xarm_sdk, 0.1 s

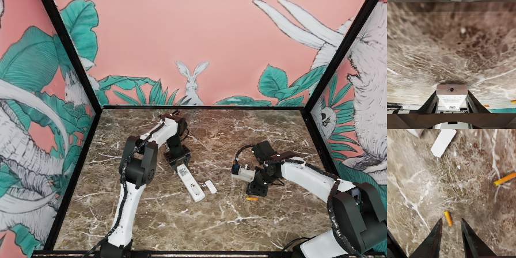R 251 -163 61, 4 26 -96, 93 -36 -6, 34. L 366 116 17, -33 -19 -93, 53 -85 -2, 48. Camera -109 61 881, 63 0 -78, 1 -100 0
right.set_servo_cartesian([250.8, -163.0, 60.8, -176.5, -15.0, 67.8])
right.set_gripper_position(320)
left.set_servo_cartesian([366.0, 116.1, 17.5, -179.0, 22.3, 32.3])
left.set_gripper_position(446)

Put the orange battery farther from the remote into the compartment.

right.set_servo_cartesian([229.4, -193.7, 47.5, -179.0, -20.5, 85.6])
right.set_gripper_position(309)
left.set_servo_cartesian([367.4, 117.6, 10.4, -178.5, 20.7, 31.8])
left.set_gripper_position(280)
